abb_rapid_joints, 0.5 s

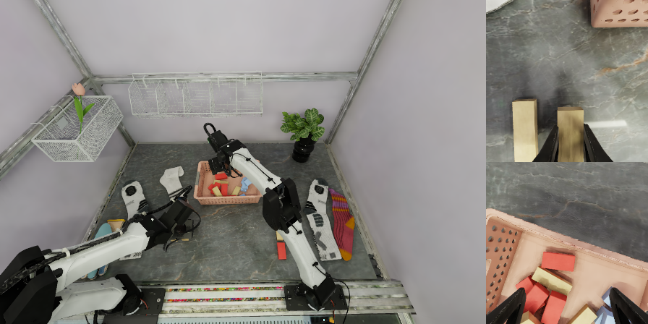R joints 36 140 135 -58 7 15, 485 17 110, 44 17 -88, 32 -95 -2, 85. L joints -39 75 36 -29 -12 -35, 233 159 42, 40 -7 -91, -4 -100 6, 24. Camera -50 -63 790, 64 -1 -77, -2 -100 0
T_ROB_R: MoveAbsJ [35.9,139.7,135.0,-57.9,7.3,15.1], vmax, fine, tool0;
T_ROB_R: g_MoveTo 84.6;
T_ROB_L: MoveAbsJ [-39.1,75.5,36.5,-28.6,-11.6,-35.4], vmax, fine, tool0;
T_ROB_L: g_MoveTo 24.2;

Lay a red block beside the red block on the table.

T_ROB_R: MoveAbsJ [36.4,144.7,140.2,-59.0,7.4,15.2], vmax, fine, tool0;
T_ROB_R: g_MoveTo 84.4;
T_ROB_L: MoveAbsJ [-39.8,74.0,36.6,-27.8,-11.7,-35.5], vmax, fine, tool0;
T_ROB_L: g_MoveTo 0.0;
